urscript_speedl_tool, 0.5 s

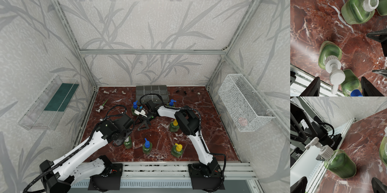R -67 782 369, -80 12 -58, -40 61 68, 90. L -131 718 281, 8 94 32, 67 -29 68, 57. Camera 886, -1 77 64, 100 1 0

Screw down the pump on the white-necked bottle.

speedl(in_tool([-0.046, 0.005, 0.018, 0.00, 0.03, -0.55]), a=5) # right
rq_move(7) # right
speedl(in_tool([0.000, 0.000, 0.000, 0.00, 0.00, 0.00]), a=5) # left
rq_move(96) # left
